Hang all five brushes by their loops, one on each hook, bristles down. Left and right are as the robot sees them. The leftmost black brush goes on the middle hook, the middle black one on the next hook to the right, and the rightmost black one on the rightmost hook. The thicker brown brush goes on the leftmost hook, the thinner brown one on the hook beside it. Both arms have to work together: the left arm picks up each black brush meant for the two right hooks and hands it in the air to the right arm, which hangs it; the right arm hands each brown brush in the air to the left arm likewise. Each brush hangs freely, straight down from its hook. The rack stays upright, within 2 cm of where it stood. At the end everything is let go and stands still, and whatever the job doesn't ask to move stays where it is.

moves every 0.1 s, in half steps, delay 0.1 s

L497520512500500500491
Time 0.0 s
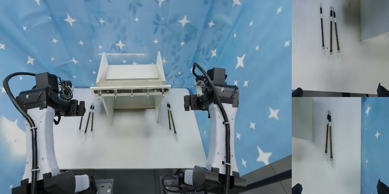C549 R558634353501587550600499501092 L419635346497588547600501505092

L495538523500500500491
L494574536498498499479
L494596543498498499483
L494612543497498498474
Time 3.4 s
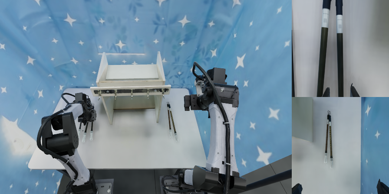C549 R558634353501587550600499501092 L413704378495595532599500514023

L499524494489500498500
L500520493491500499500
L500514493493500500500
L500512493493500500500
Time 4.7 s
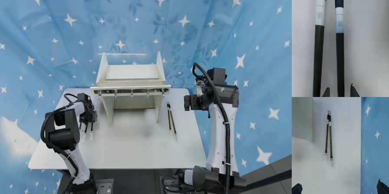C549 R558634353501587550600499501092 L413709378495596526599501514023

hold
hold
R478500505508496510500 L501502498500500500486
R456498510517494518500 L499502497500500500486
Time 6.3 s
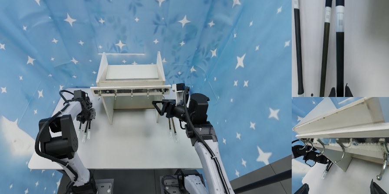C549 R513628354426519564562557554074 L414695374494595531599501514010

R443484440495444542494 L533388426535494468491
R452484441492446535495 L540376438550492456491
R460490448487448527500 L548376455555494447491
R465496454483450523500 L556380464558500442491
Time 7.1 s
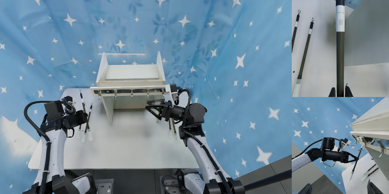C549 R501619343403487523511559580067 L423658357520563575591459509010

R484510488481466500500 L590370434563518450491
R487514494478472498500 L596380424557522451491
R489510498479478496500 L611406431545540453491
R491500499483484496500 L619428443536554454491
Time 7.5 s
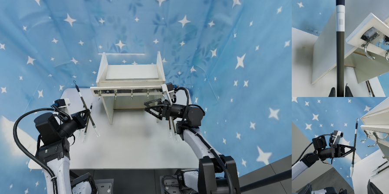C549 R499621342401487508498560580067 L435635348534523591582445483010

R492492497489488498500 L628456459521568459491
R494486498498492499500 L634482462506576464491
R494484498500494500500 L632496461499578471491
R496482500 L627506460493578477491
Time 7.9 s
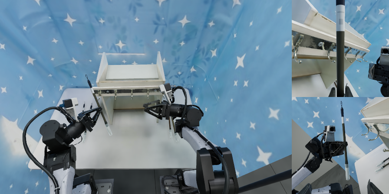C549 R498623342401488504495566575067 L454624342565496576561442445010

R497480498 L624520454490578482491
R496480500 L623526445490578486491
R496482500 L610532440487570491491
R497486501 L595534440487562494491
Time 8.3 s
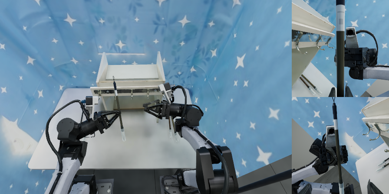C549 R498622342401489502494566575067 L475625336590488542527440424010

R500492500 L572532446488550497491
R500496500 L556526450491540499491
L535522463493528500491
L524516470496520500491
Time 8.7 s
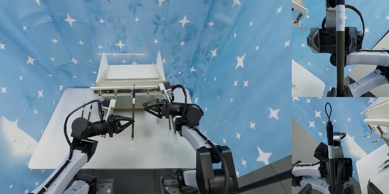C549 R498621342401488502494565576067 L488629329598487517505437423010

L510512480497512501491
L504510486496508502491
L500506488
L501506491
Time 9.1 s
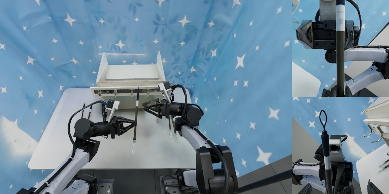C549 R498621342401488502494565576067 L490630327598487512500436423010

L501504491
L501504491
L500504493
L500504493
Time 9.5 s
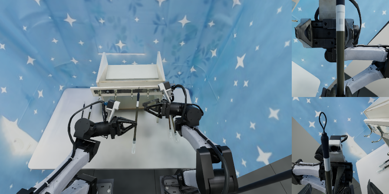C549 R498621342401488502494565576067 L490630327599487511500436424010

L499502494
hold
hold
hold
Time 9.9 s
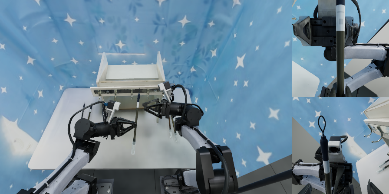C549 R498621342401488502494565576067 L490630326599487510499435424010

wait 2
R489492491
R477484480
R470472469508502503500
R473460461522504502500
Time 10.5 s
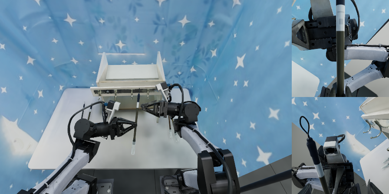C549 R495622342401490501493573568067 L490630326599487510499436424010

R476468475524504503500
R481478485522506502500
R484488495515504502500
R487488494515504502500
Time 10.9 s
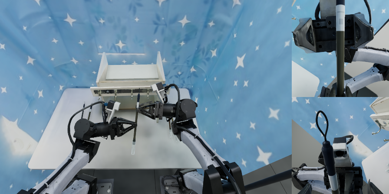C549 R490619338401489501493571570067 L490630326599487510499436424010

R494488494512504503500
R499490494509504501500
R502492494506502502500
R503490492507500500500
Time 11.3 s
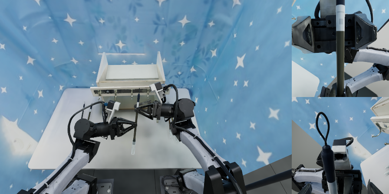C549 R489619339401488502494569572067 L490630326599487510499436424010

R504492490507500500500
R502492489506500502500
R503494492
R502498494
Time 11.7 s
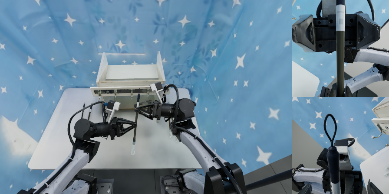C549 R489618338401488502493567574067 L490630326599487510499436424010

hold
hold
hold
hold
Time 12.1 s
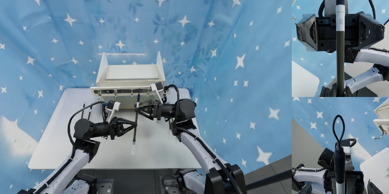C549 R489617337401488502493566575067 L490630326599487510499436424010

R500504500
R500504500498500499460
R500506500498500499460
R500504500498500499476
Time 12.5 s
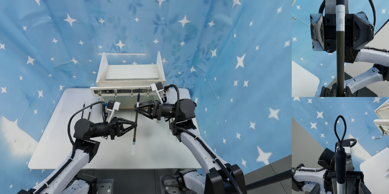C549 R489617337401487502493566575037 L490630326599487510499435424010

R499506502497500498494
R499506502
hold
hold
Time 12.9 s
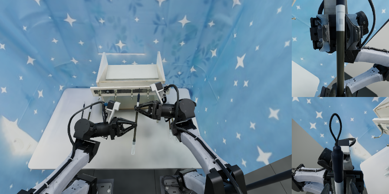C549 R489617337401488502494567574023 L490630326599487510499435424010

hold
R500500500500500500487
R500500500500500500487
R500500500500500500494
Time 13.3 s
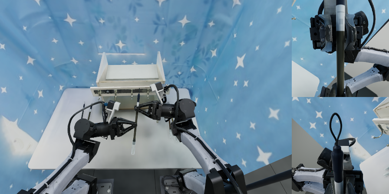C549 R489617337401488502494567574014 L490630326599487510499435424010

hold
hold
hold
R500500500500500500488
R500500500500500500488
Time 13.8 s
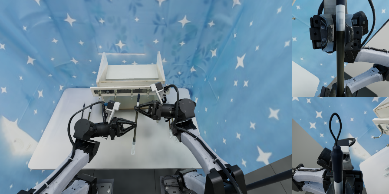C549 R489617337401488502494566575011 L490630326599487510499435424010

R500500500499500502490
R500500500497500501490
R500500500497500501490
hold
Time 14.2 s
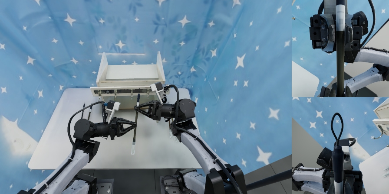C549 R489617337401488502494565575010 L490630326599487510499435424010

hold
L501502503501500498519
L501502503501500498519
L501502503500500500514
hold
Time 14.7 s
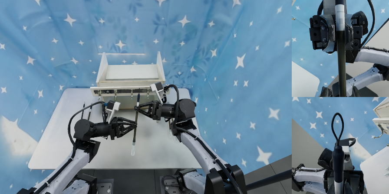C549 R489617337401488502494567574010 L490630326599487510499436423028

hold
hold
L491500499
L484500499
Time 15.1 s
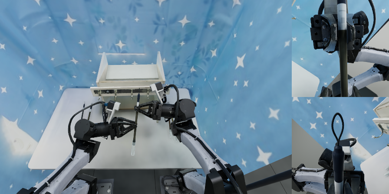C549 R489617337401488502494567574010 L490631326599487510499436423028

R503506507508510503490 L469510497499498502500
R506510516511522505490 L456522495495498504500
R515520529520540506490 L441552510492484505500
R523526538526556507490 L434578525488470507500
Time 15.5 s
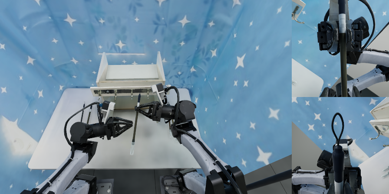C549 R490619338401487508497565576010 L484632328598486516504437423028

R536540551531568501490 L438606541485458512500
R547550561532576494490 L443614552493450519500
R561560568535580487490 L439608566504446531500
R572568572533582481490 L430602576509442541500
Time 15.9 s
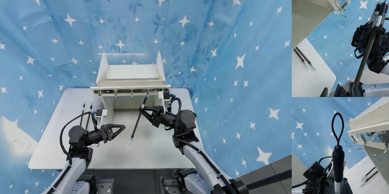C549 R494627343408484536522556580010 L474651335592498539524423440028

R575564572531580477490 L417590585511446554500
R579558569529580476490 L406582592506450561500
R565538551528578475490 L394558596506456568500
R549522534525574476490 L384540597503462573500
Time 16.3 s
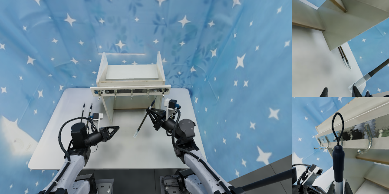C549 R504638352426485566556541572010 L461672346575526561556425464028

R540510516520570472490 L376534590498468577500
R543516511516570472490 L371532584493474578500
R553520503510572469490 L366524576490478579500
R561526501507572467490 L363518569485478579500
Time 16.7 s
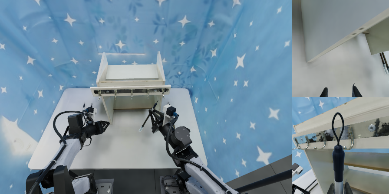C549 R506640352447485583579525556010 L444681358548557567583446485028

R571530505501570465490 L359510564483480579500
R573532509498566463490 L355508559478480579500
R568532520494556468490 L365508551476484570500
R559528530494544472490 L378510543472488563500
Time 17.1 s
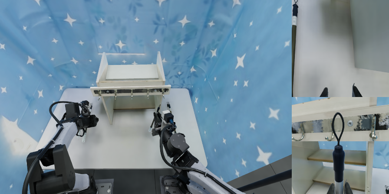C549 R514644351471490595595510529010 L424686367517579559598479501028

R542522531494528480490 L404514536474494548500
R525516528493514486490 L422518536477498535500
R514506519495506492490 L448514529486500522500
R504498512 L468510524491502513500
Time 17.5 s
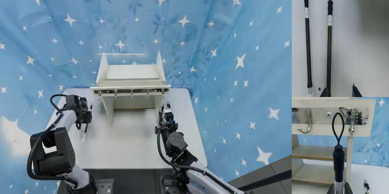C549 R520647354485494599599501515010 L411691371496589546600501506028

R499494509 L481498519497502508500
R497494508 L488490516
R498492506 L490486515
R498492506 L493486515
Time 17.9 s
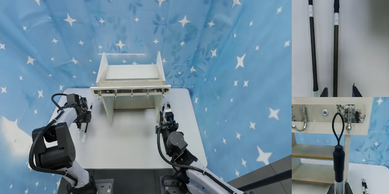C549 R521647354486495599599501514010 L409693372493590542600505506028

R497492505 L493486515
R495488504 L493488515
R496488502 L495492511
R497490501 L497496505
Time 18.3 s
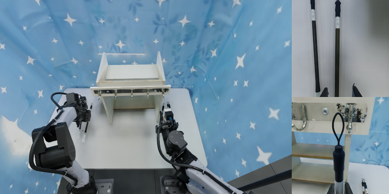C549 R521647355486496599599500514010 L408692374492590543600506506028

hold
hold
hold
hold
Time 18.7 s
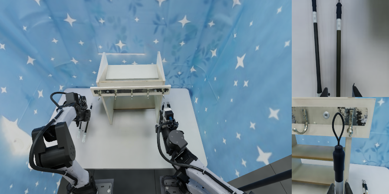C549 R521646355485495599599500515010 L408692374492590543600506506028

hold
R503504507 L497514505494500498500
R506508513497502501490 L496528510490502496500
R510510518 L493546515486502496500
R509506520497500501490 L491554513484502495500
R507504519498500503490 L494554513485502493500
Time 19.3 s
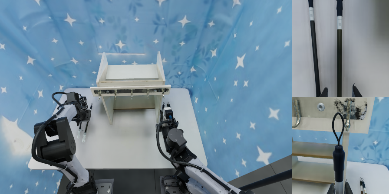C549 R522649358487498599599499513010 L406697376493592537600505505028

R503502518 L494548510485502493500
R503502518498498506490 L499538509490502494500
R502500515 L502532508492502495500
R501498513498498506490 L506524506494504494500
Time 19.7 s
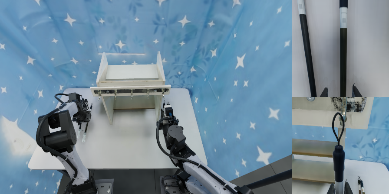C549 R523652361488502599599497512010 L405705377496596529600503504028

R500494512501498506490 L506520506496502495500
R499492509 L507514504496502495500
R500496507500500504490 L506512502
R501494503 L506508502
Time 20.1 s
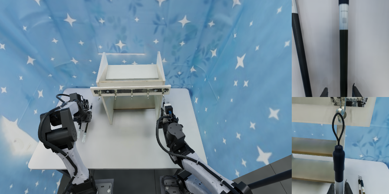C549 R523652363488503599599497512010 L405708378497596526600502504028

R501492503501500506490 L506504502
L506502502
L506502502
L507502500
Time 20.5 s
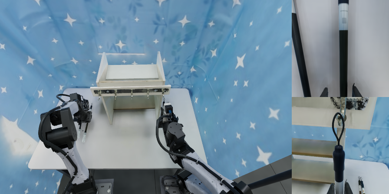C549 R523652364488503599599498512010 L405709378497597526600502504028

L504502500
L504502500
hold
hold
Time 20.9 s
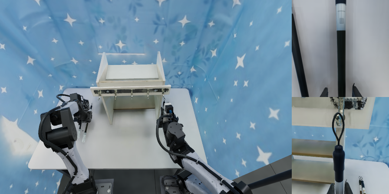C549 R523652364488503599599499512010 L405709378498597526600501503028

hold
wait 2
R499496502
R498492503502500501490
R498494503
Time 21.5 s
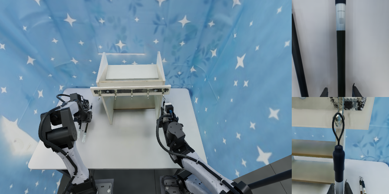C549 R523651364488503599599500512010 L405709378498597526600501503028

R498498503
R497498505
R497496505
R497498505500500500490
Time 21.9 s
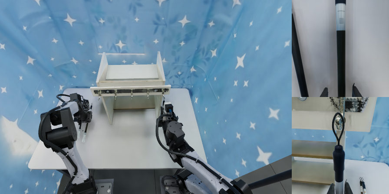C549 R523651364488503599599500512010 L405709378498597526600501503028

R496498507
R497500508
R499502509500500500490
R502504508
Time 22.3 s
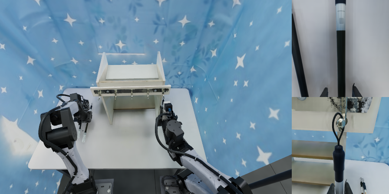C549 R522651366488503599599500512010 L405709378498597526600501503028

R501504510
R499504509
R496506510
R497504508
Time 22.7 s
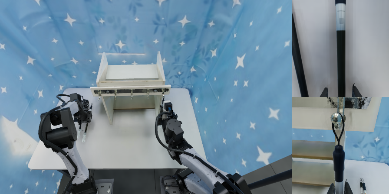C549 R523652367488503599599500512010 L405709378498597526600501503028

R499504509
R498502506
hold
hold
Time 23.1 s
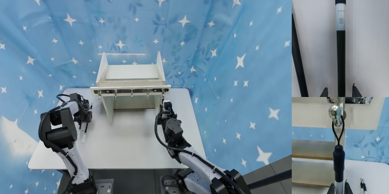C549 R523653369488504599599500512010 L405709378498597526600501503028

hold
hold
hold
hold
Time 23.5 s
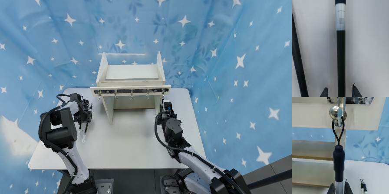C549 R522653369488503599599500512010 L405709378498597526600501503028

hold
R500502500498500499514 L498500499500500500481
L498500499500500500481
R500502500500500500515 L501502498500500500483
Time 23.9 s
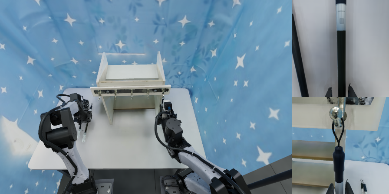C549 R522652369488503599599500512017 L405709378498597526600501503015

R501506498498500499505 L501502498500500500489
R501506498 L501502498500500500490
R501506498 L501502498500500500490
R501506498
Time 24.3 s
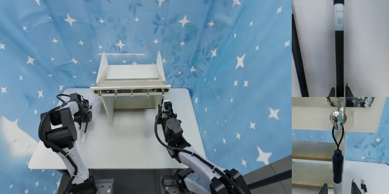C549 R522652369488503599599500512027 L405709378498597526600501503011

R501506498
R501504491
R504504483
R504496464501498503506 L501488498503500499490
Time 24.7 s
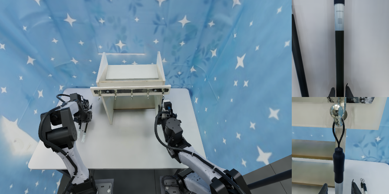C549 R522653368488504599599500512027 L405709378498597526600501503011

R506494449501498503506 L501474498507500500490
R491492432501484513508 L501440498512500500490
R477490424500472522506 L502406501514502500490
R454482438501456532510 L499392490516500501490
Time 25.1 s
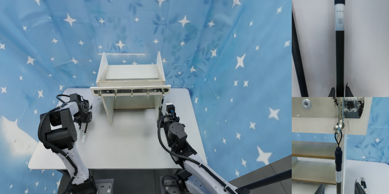C549 R523648361484502599599503516036 L406707377499597526600500503011

R434474455500442538507 L497392482519500500490
R421476468494432539510 L501382465527494496490
R417468471491426540507 L512378444531492489490
R419456467491422540510 L528360445543488478490
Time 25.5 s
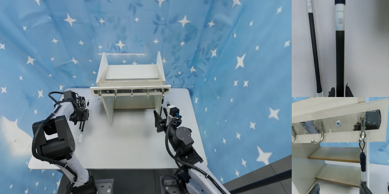C549 R516643354460495591589520541049 L406693372499594534600499505011

R425446462491420540507 L538348455554484471490
R436450455488418537510 L551346464561486463490
R445458448484416537507 L560350469565488458490
R452458441478414531506 L567352469565494454490
